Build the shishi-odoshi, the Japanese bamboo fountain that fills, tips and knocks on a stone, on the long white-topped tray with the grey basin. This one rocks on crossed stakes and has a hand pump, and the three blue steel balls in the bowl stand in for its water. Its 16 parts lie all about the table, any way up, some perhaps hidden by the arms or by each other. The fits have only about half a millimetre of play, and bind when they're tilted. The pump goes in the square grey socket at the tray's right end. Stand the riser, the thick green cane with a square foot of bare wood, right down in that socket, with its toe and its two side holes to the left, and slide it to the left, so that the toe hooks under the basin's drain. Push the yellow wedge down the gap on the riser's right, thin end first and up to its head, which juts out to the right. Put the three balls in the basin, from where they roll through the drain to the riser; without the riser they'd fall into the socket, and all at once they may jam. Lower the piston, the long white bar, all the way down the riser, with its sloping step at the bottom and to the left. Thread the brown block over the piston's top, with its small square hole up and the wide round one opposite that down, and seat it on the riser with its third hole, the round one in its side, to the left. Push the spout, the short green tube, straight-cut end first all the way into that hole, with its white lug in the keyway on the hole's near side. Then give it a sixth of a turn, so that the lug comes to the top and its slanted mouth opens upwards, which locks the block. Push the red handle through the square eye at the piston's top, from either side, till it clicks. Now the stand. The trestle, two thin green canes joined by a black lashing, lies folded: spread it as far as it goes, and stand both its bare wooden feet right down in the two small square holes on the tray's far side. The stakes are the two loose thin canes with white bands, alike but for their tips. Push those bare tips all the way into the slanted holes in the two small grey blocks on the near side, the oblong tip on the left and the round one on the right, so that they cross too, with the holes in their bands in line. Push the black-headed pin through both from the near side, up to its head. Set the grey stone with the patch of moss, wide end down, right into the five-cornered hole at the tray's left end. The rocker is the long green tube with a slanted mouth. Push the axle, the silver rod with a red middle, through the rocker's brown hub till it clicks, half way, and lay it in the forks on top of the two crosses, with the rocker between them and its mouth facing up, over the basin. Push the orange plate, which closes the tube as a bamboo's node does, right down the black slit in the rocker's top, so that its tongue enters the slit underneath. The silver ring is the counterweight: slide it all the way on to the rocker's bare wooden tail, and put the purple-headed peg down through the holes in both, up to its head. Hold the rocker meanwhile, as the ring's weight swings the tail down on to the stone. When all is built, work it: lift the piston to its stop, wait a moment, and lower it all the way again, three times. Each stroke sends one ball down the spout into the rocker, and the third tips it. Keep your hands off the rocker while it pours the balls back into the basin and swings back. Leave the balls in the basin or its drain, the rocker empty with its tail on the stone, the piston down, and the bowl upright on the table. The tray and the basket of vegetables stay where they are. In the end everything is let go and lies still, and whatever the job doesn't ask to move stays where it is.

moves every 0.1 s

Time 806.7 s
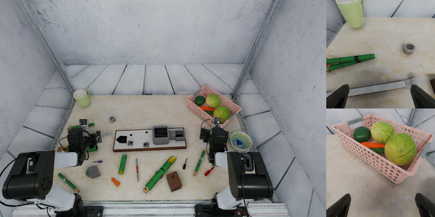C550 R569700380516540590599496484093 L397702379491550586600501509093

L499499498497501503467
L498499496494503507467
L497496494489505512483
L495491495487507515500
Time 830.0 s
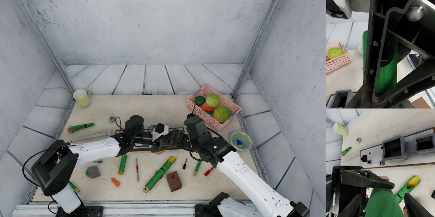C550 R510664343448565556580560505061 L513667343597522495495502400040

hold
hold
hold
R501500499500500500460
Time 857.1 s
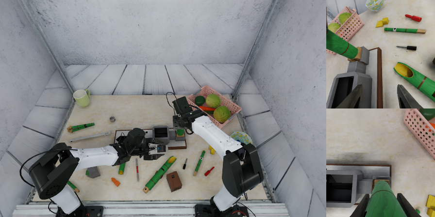C550 R523682377493582556600501510040 L501695348578556529503543410053

R477508499496496508490
R477508499496496508490
R477508499496497508490
R481509500496498507490
R484509500497498505490
R487510500497499504490
R489510501497499503490
R492511501497500501490
R492511501497499502490
R492511501497499502490
R491511501497499502490
R492511501497499502490
R492511501497499502490
R492511501497499502490
R492510501497500502490
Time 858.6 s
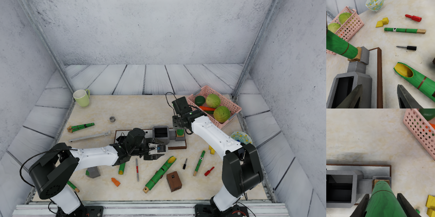C550 R522683377494582556600501510040 L501695348578556529503543410053

R493510501497500501490
R495506500498499502490
R496501499
R496501499
R496501499
R496501499
R496501499
R496501499
R496501499
R496501499
R497501499
R497501499
R493499498500497505490
R489497496501494508490
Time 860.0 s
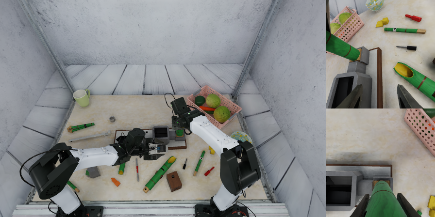C550 R522685378495583555600501509040 L501695348578556529503543410053

R485497496501493509490
R481497495501492510490
R482497495500494507490
R482497495500496507490
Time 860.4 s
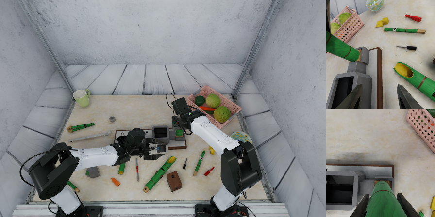C550 R521685378492583555599503510040 L501695348578556529503543410053

R481497495500497507490
R481497495500499507490
R481496496500497507490
R481496496500495507490
R481496496500495507490
R481497496500496507490
R484497496500496505490
R487498496500497504490
R490498497501497503490
R493499497501498501490
R495499498
R495499498
R495499498
R495499498
R495499498
R495499498
R495499498
R495499498
R495499498
R495499498
R495499498
R495499498
R495499498
R495499498
R495499498501498500514
